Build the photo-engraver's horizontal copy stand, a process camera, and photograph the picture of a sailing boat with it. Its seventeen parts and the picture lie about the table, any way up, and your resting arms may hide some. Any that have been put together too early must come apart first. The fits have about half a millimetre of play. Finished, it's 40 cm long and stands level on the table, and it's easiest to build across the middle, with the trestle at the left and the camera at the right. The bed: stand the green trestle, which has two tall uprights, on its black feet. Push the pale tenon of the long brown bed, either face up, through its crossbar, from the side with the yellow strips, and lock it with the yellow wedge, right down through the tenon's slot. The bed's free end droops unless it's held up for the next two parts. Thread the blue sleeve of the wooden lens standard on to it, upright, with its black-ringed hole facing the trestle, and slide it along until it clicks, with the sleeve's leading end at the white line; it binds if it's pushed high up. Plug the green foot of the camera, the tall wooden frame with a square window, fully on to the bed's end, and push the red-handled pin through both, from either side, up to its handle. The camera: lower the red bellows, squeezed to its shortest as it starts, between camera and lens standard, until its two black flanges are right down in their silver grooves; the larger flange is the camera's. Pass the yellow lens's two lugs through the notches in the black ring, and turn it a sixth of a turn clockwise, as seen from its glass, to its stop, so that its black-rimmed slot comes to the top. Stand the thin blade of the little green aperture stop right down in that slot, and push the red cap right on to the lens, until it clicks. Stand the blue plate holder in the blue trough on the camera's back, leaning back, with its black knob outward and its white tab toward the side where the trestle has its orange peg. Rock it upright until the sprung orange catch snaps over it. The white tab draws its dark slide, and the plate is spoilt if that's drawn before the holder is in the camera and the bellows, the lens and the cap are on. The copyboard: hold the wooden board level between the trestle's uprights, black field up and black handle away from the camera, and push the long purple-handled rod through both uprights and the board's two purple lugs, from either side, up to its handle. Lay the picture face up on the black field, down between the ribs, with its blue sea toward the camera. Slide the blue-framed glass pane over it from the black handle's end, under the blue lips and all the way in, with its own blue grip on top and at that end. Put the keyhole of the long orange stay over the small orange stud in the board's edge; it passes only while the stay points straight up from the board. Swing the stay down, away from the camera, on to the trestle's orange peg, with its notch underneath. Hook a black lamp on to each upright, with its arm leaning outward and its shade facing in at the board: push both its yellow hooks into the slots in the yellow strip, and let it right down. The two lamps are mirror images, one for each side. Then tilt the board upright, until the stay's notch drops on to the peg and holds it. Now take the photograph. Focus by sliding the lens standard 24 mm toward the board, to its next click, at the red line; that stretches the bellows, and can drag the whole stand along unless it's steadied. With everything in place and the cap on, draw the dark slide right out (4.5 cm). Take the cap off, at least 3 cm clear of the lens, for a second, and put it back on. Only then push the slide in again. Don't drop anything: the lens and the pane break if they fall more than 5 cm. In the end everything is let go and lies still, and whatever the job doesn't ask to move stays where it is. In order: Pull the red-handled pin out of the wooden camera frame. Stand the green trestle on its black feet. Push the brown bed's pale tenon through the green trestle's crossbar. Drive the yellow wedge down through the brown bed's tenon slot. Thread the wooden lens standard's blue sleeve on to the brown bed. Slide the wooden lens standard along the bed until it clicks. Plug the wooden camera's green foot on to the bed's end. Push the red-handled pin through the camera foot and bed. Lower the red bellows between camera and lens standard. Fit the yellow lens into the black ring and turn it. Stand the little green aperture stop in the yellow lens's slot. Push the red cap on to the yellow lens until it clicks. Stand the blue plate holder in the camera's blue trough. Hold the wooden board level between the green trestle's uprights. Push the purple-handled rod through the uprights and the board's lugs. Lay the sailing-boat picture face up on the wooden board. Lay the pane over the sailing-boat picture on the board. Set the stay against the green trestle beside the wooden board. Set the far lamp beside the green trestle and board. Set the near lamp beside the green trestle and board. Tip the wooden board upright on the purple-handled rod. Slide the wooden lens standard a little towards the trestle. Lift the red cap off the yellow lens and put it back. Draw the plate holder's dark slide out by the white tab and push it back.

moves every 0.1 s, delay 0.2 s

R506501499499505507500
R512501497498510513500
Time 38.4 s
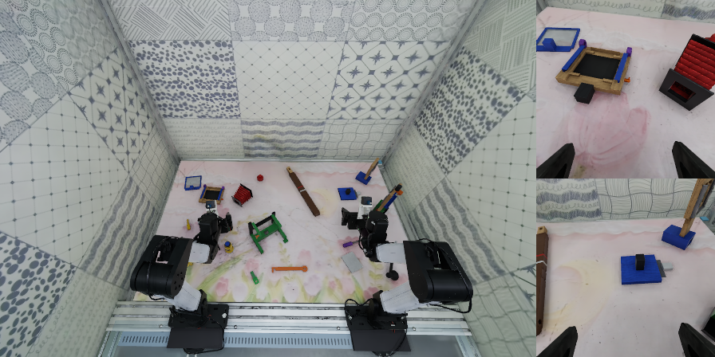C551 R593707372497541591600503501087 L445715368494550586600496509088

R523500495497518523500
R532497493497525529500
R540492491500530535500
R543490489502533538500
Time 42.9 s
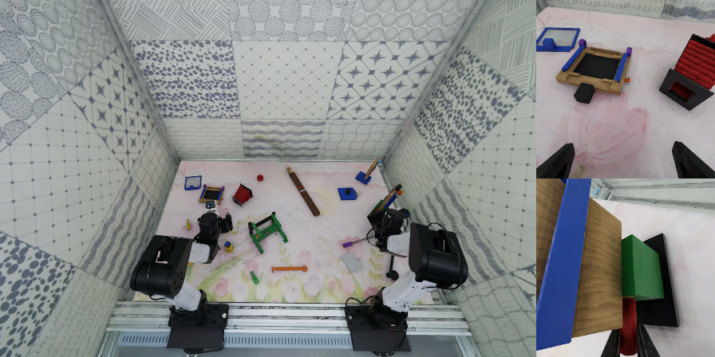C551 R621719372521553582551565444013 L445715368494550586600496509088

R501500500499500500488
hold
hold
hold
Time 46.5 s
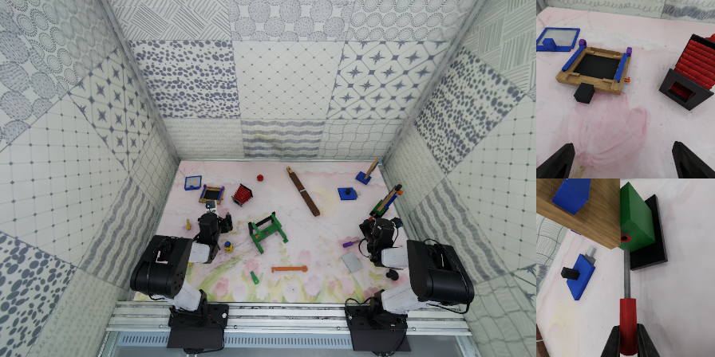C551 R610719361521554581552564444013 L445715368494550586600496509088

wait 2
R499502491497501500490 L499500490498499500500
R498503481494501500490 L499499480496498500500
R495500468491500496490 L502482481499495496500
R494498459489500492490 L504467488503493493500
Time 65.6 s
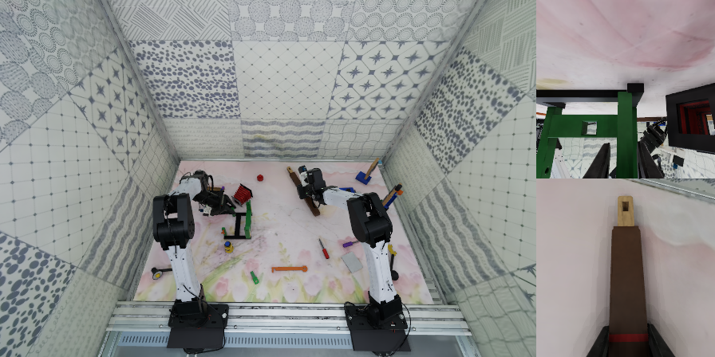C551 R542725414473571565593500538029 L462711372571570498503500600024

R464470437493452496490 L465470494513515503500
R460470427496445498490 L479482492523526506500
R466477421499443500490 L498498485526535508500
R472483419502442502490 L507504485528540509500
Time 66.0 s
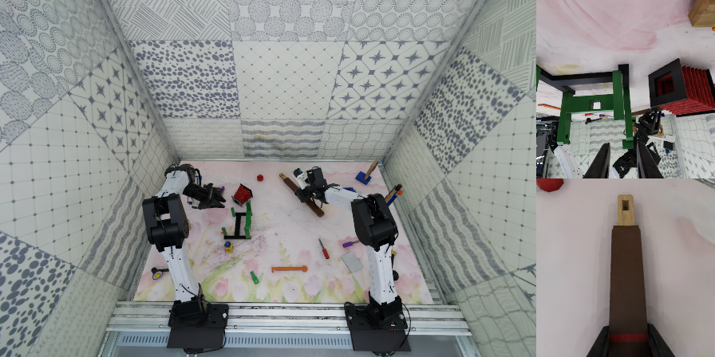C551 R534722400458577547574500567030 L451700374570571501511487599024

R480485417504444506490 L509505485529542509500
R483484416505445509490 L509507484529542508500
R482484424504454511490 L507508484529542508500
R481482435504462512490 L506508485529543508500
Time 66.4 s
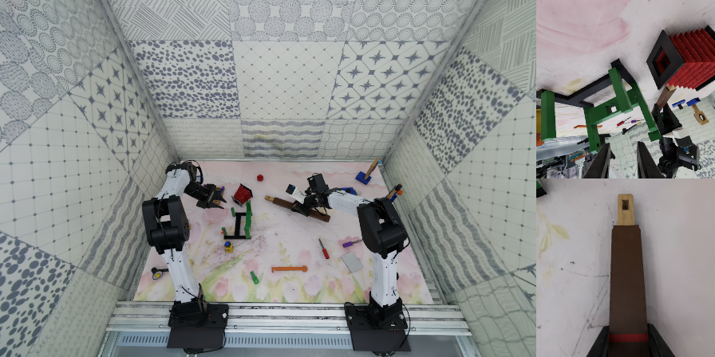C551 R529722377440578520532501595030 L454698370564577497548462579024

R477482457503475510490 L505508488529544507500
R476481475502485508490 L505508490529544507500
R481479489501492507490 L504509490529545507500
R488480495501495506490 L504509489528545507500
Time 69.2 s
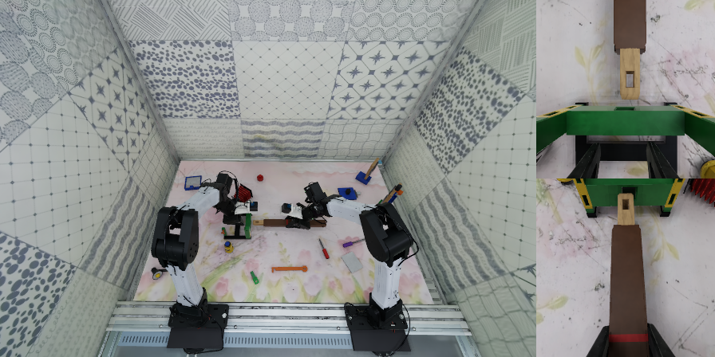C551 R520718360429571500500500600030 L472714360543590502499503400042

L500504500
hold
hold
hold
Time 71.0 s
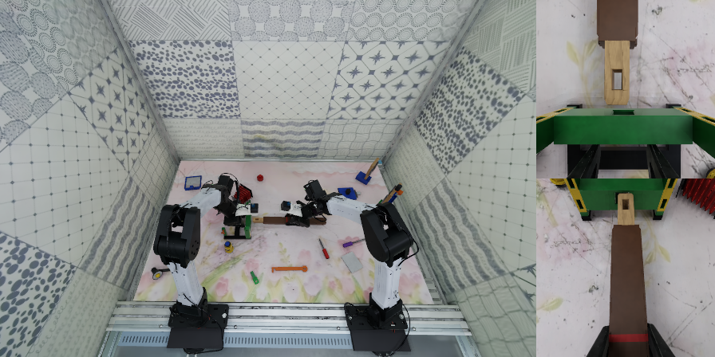C551 R519716362430571502501499600030 L472716360542591501499502400042

R498504498
R500502499
hold
hold
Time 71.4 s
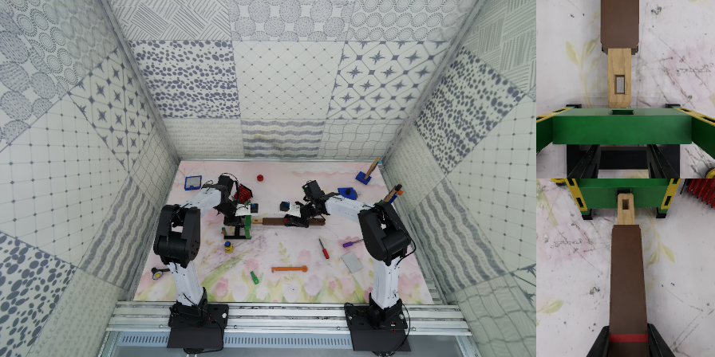C551 R518718361430572500501501600030 L472716360542591501499502400042

hold
R499499500
R498499499
R498499499
R497499498
R497499499
R497499500
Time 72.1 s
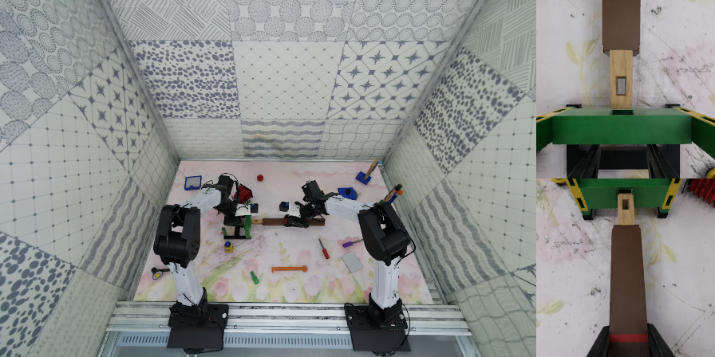C551 R518718361431572499501501600030 L472716360542591501499502400042

R496499500
R496499501
R496499502
R495500503
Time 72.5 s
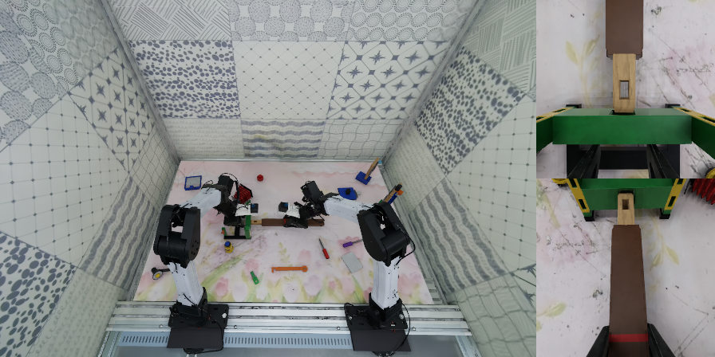C551 R517718360431572499501502600030 L472716360542591501499502400042

R494500503
R492500502
R494500501
R495500501
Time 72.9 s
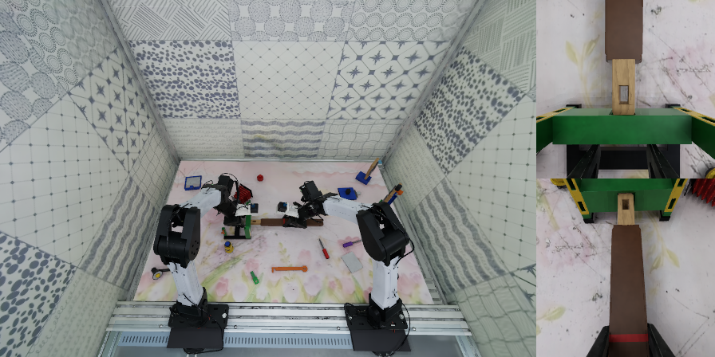C551 R516718361431572499501502600030 L472716360542591501499502400042

R497500501
R498500501
R498500501
hold
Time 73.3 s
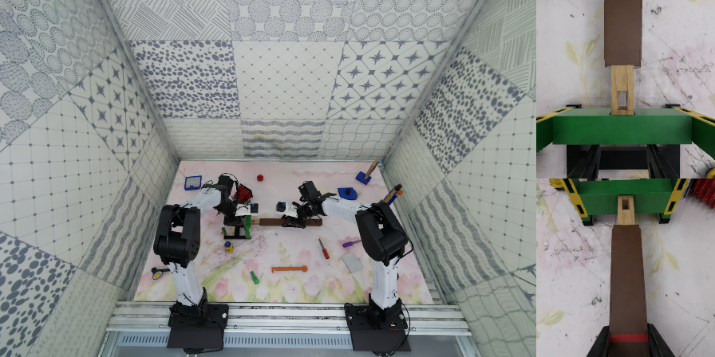C551 R515718361431572500501502600030 L472716360542591501499502400042

hold
hold
hold
hold
hold
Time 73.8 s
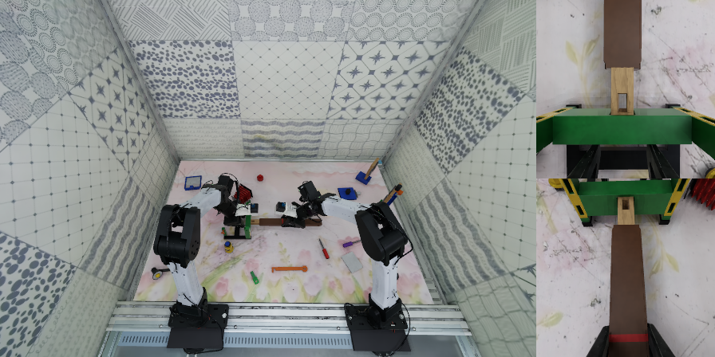C551 R515718361431572500501501600030 L472716360542591501499502400042

R501500503501498501490
R501500505501497502490
R499502503501500501490
R498502498500503501490
R498500494499503498490
R498499492498502495490
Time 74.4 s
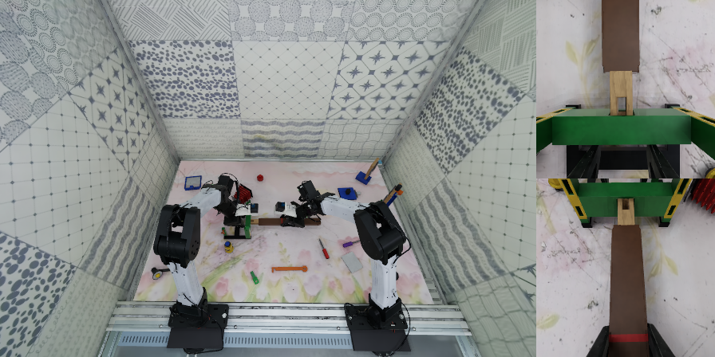C551 R514718362430571500500500600030 L472716360542591501499502400042

R496496496499500496490
R495494500500497497490
R494497502500498500490
R492500505501499503490
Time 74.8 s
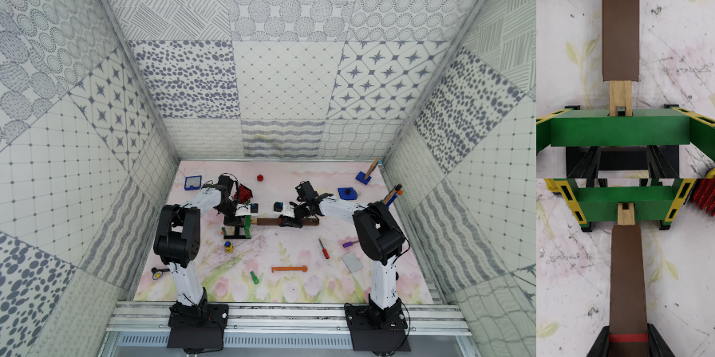C551 R512717361431572500500500600030 L472716360542591501499502400042

R494503499500502503490
R494504495499504502490
R495502492498503499490
R496499491498501495490
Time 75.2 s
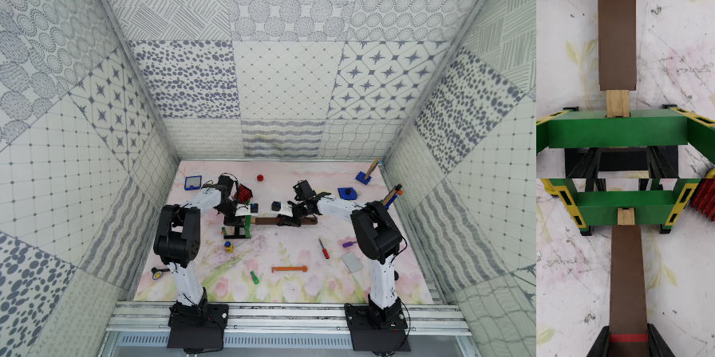C551 R510718362430571500500500600030 L472716360542591501499502400042

R495496495499499496490
R494496498500497497490
R495497499500497499490
R494500500500497501490
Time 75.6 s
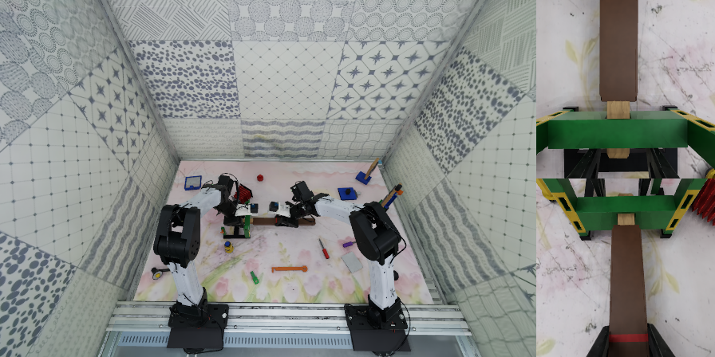C551 R508717362431573501501500600030 L472717360542591501499502400042

R494502500500499503490
R495503500500499504490
R494501498499500502490
R494500495499501500490
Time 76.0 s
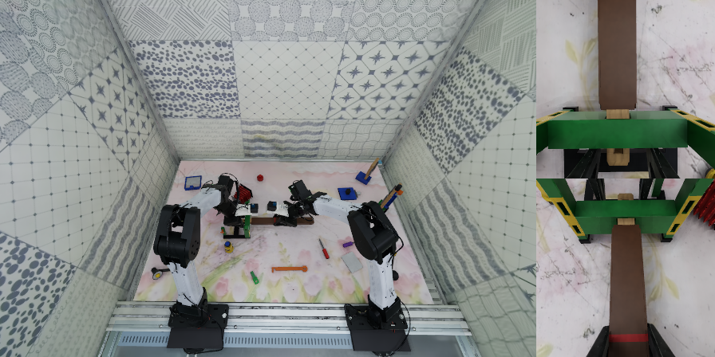C551 R506718362431572500499499600030 L472717360542591501499502400042

R496500495
R498500496
R499500496
R499500496
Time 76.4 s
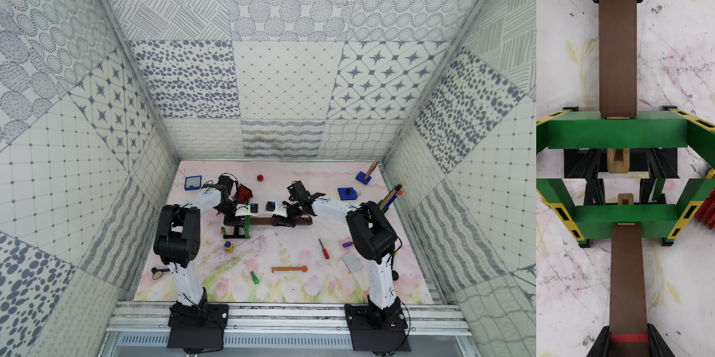C551 R505718362430572500500500600030 L472716360542591501499502400042

R499500497
R499500497
R500500497
R500500497
R500500497
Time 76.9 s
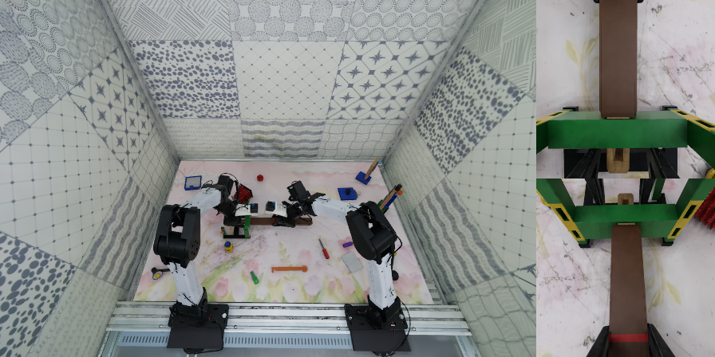C551 R505718362430572500500500600030 L472716360542591501499502400042

R500500497
R500500497
R500500498
R500500498
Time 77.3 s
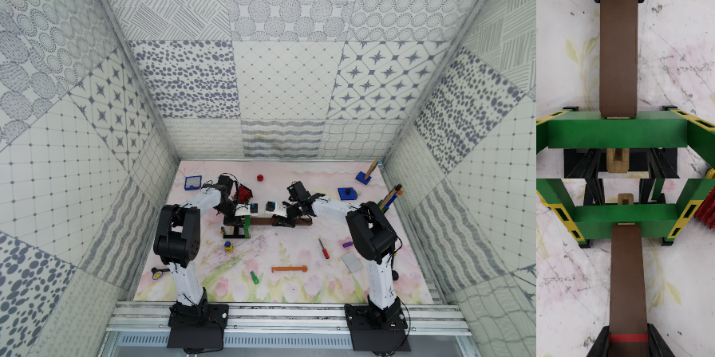C551 R505718362430572501501500600030 L472716360542591501499502400042

R500500498
hold
R501500499
R501500500
R502500500
R502499500
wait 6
L496492496498500500500
L491485493497500501500
L481469499500494503500
L471455505503489505500
L458440515512476508500
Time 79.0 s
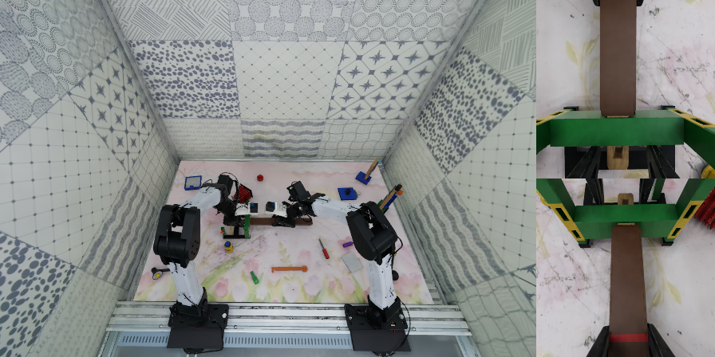C551 R505718362431572500501500600030 L472714360543591499499500400042

L449430523519465510500
L444439521521457510492
L442451520520453507492
L439484514514450503495
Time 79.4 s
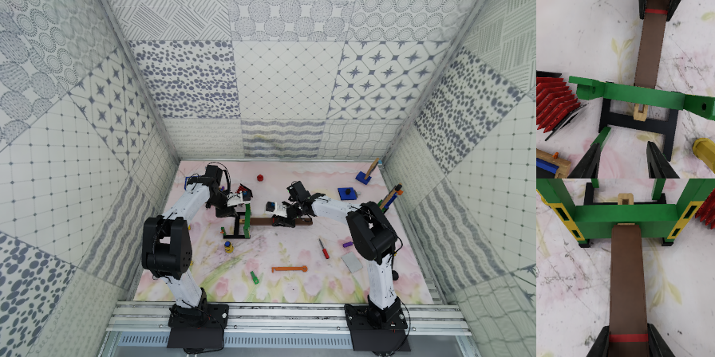C551 R505718362431572500500500600030 L463694366538589524523517404039

L437509510509448499500
L437523505507447496500
L437523503508447495500
L438516500512447494500
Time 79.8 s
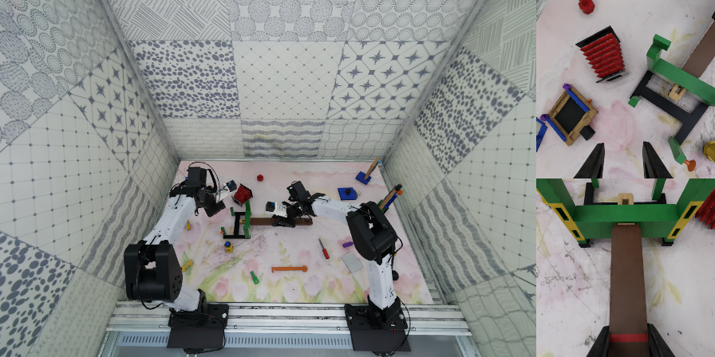C551 R505718362431572500500500600030 L449695366524586545562521425034

L438511499515447494500
L440510494517447493500
L440510491517447492500
L442510485518448492500
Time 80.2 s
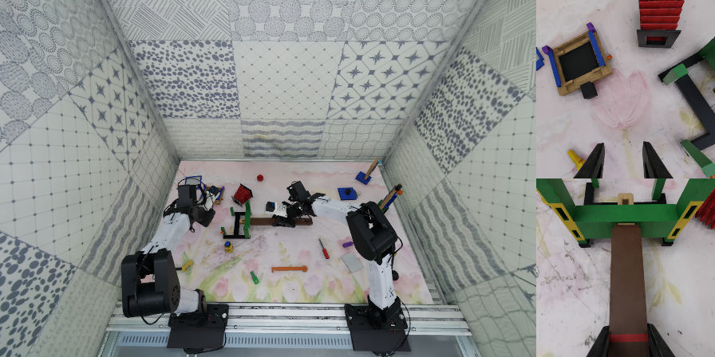C551 R505718362431572500500500600030 L435704362509583556591516462034

L443508481519449492500
L450506479517455494500
L456504479516461496500
L465501484512470499500
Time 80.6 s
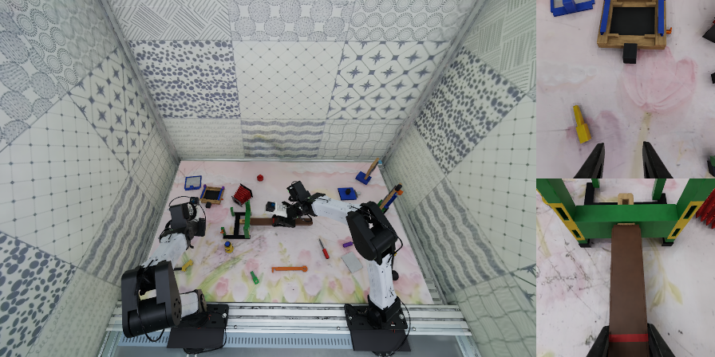C551 R505718362431572500500500600030 L424713354492578563600505506034

L471501485508477501500
L476496492506484503500
L479494495505488505500
L481493497504490506500
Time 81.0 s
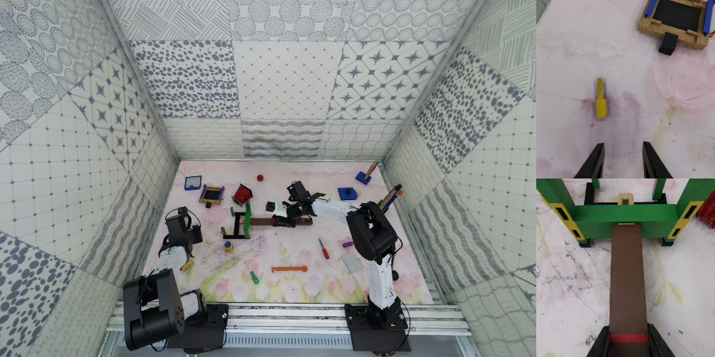C551 R505718361431572500500500600030 L420716350486575565597498524034

L483494496503491506500
L483495495503491506500
L483495495502491506500
L485496496502492506500
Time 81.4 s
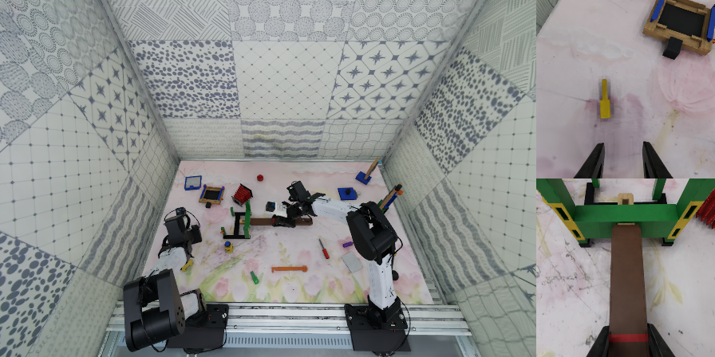C551 R505718361431572500500500600030 L419715350484573566596497526034

L488497498501494505500
L492499498500496503500
L496500498
hold
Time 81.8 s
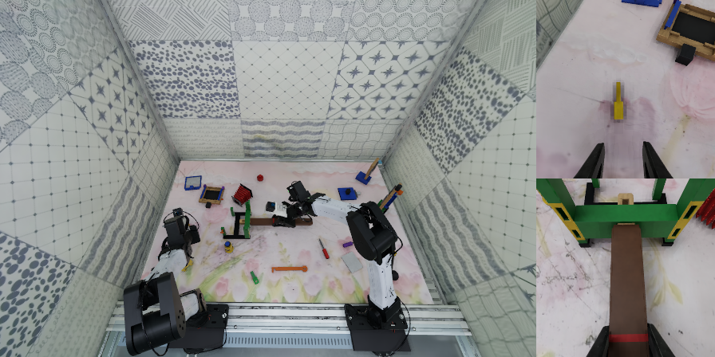C551 R505718361431572500500500600030 L416714349477571566595501532034

hold
hold
hold
L497504512503502500500
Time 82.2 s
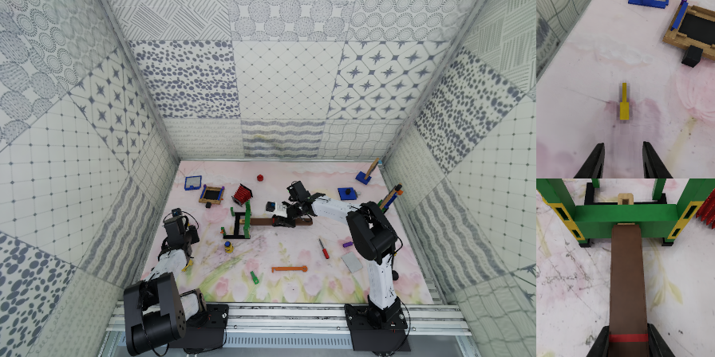C551 R505718361431572500500500600030 L415714349475571566594502533034

L494508521505502501500
L494508521505502501500
L495509521504502501500
L495505520504502501500
L495508519503502501500
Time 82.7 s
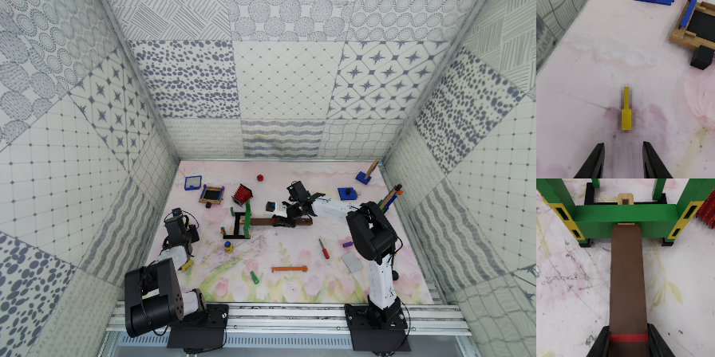C551 R505718361431572500500500600030 L413718352474570566594502534034

L496504517503502501500
L496500516503502501500
L496499515502502501500
L497502514
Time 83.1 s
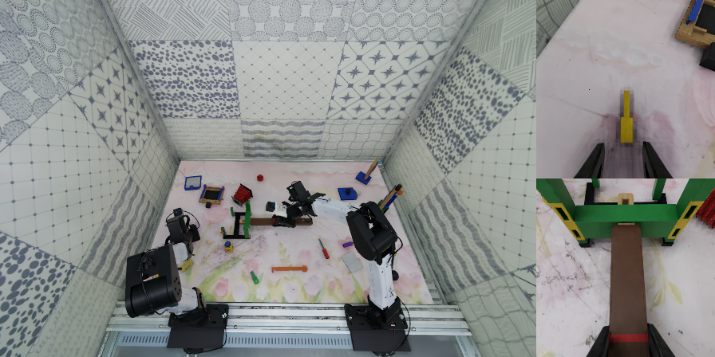C551 R505718361431572500500500600030 L412722355474571566594502534034

L498505512500502500500
L498506510
L498505511500502500500
L498503510
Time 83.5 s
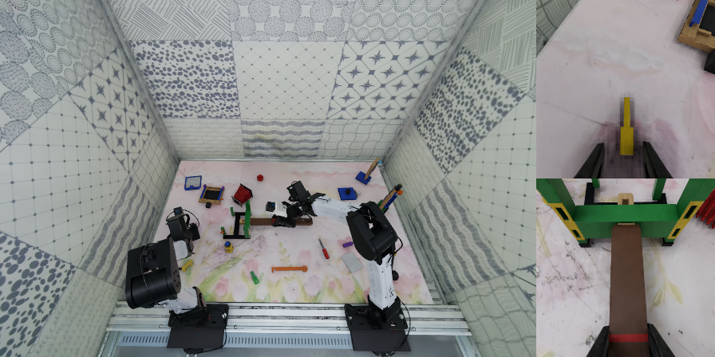C551 R505718361431572500500500600030 L412724356474571565594502534034

L498500510
L499498508
L499498508
L500499507
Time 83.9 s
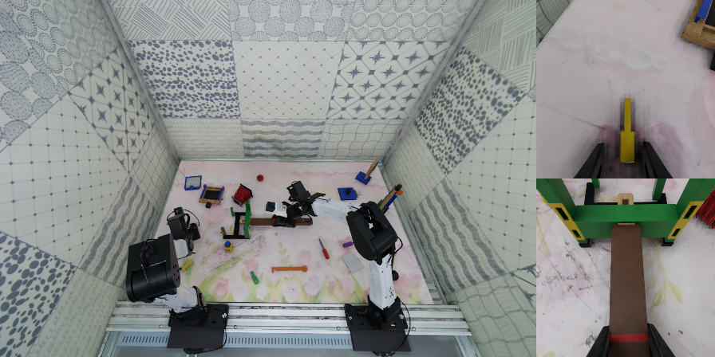C551 R505718361431572500500500600030 L411725357474571565594502535034

L500499507
L500499506
L500500503
hold
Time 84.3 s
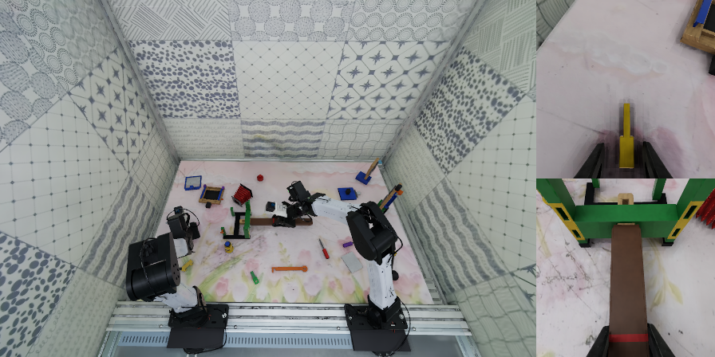C551 R505718361431572500500500600030 L411725358475571566594502534034

hold
L501500500499500500466
L500500500499500500466
L500500500499500500487
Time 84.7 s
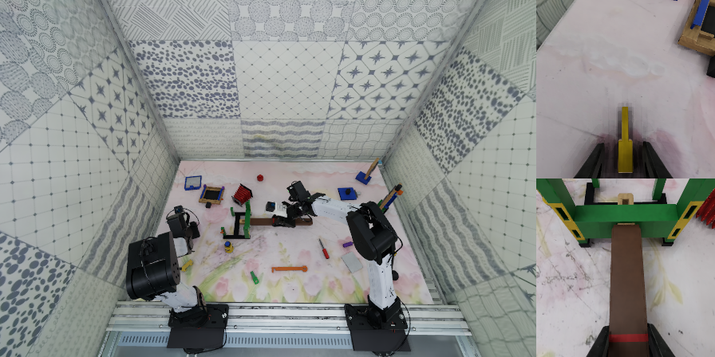C551 R505718361431572500500500600030 L411725359475571566594502533014

L501501499499500500490
L501502498499500499490
L501502498499499499490
L501502498
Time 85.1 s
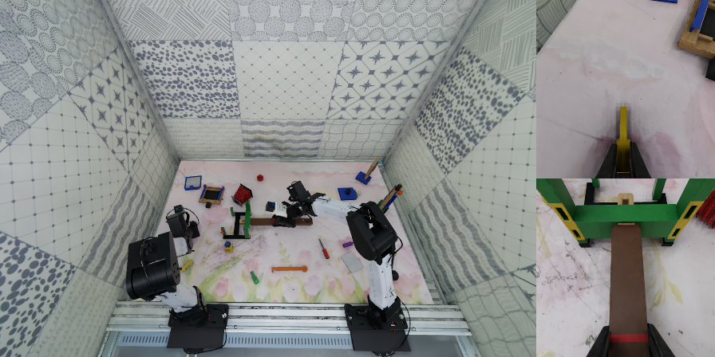C551 R505718361431572500500500600030 L411725359475570567594502533011

hold
hold
hold
L505497496498499496490
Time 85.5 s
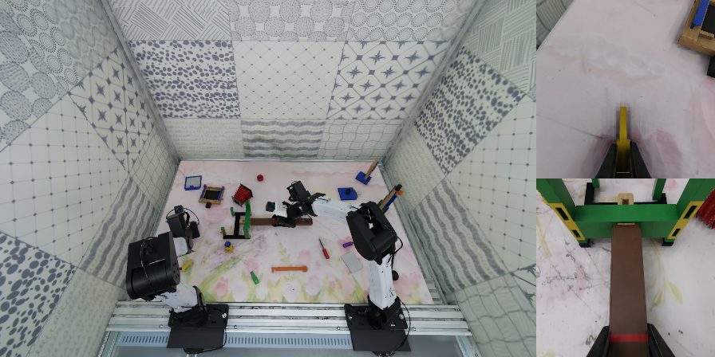C551 R505718361431572500500500600030 L411725359476571566594502533011

L509493492496498492490
L524484500497495478490
L538475511500493465490
L551469521500490455490
L561471521498489449490
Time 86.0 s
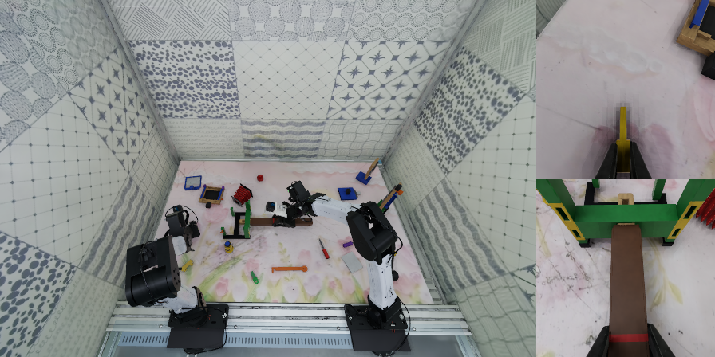C551 R505718361431572500500500600030 L414721360483575564592490537011

L566474513493487447490
L567475507489486446490
L566473501483486447490
L564470499480486448490
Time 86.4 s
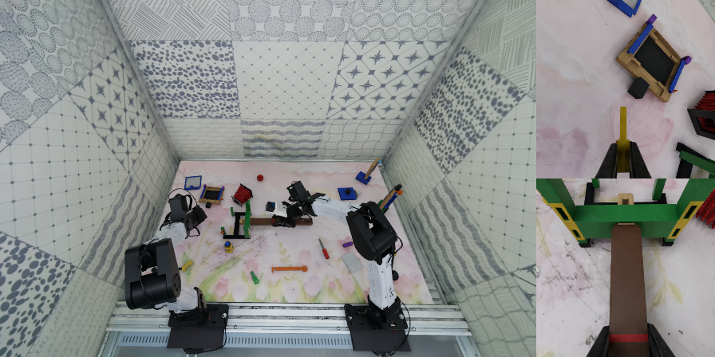C551 R505718361431572500500500600030 L431710369512576563573450546011

L564470494475486450490
L563473488471487451490
L561480480466487455490
L558486476462488459490
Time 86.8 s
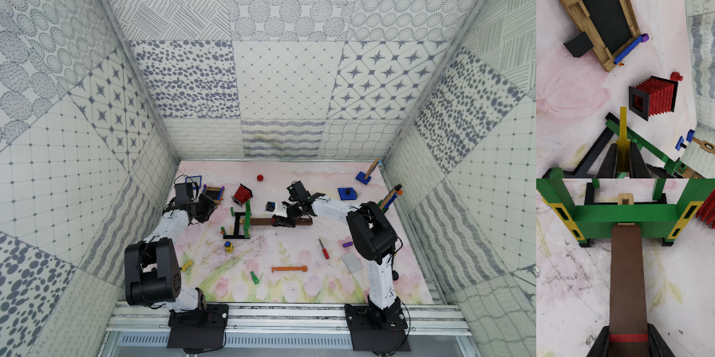C551 R505718361431572500500500600030 L449698371540574554539433563011

L554500471458490465490
L550510468456491469490
L541517469459493476490
L535516471464494481490
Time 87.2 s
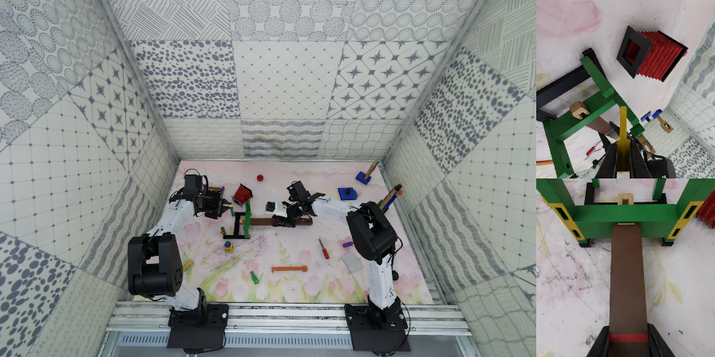C551 R505718361431572500500500600030 L464695367560572534510450586011

L523514480476497488490
L515513486485499492490
L508508491492500495490
L506505492494500496490
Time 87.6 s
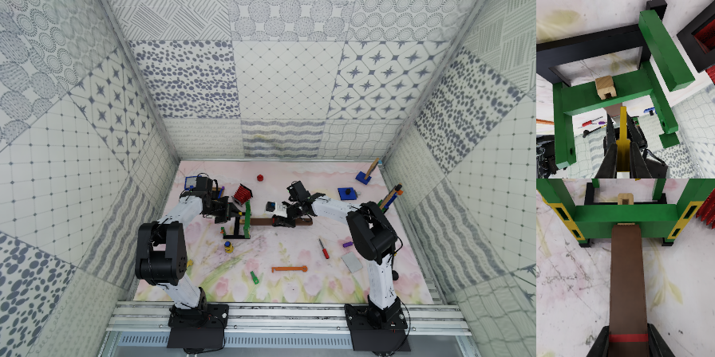C551 R505718361431572500500500600030 L471701362568571518502474597011

L506502493496500497490
L506502492496501497490
L505502492496501497490
L505502492496501497490
